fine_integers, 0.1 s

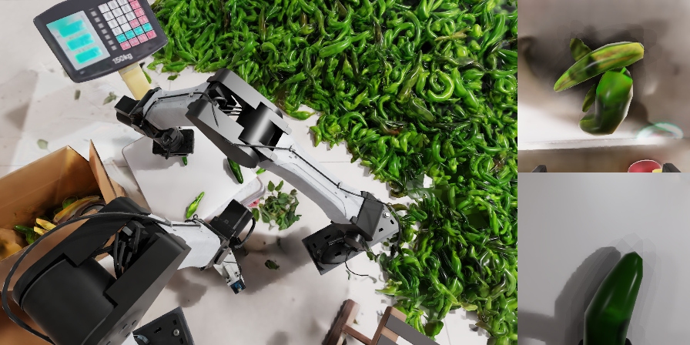R 417 13 114, 14 -8 -99, -44 -90 1, 19. L 138 37 83, 17 3 -98, -7 100 2, 68. Camera -1 -19 830, 34 -17 -93, -46 -89 -1
41690,1337,11446,30010,-7024,2391,1865,13777,3667,8348,-1051,29662,354,6770

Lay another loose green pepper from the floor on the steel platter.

41703,1341,11457,30011,-7026,2398,1847,13737,3747,8108,-1070,29696,403,6821
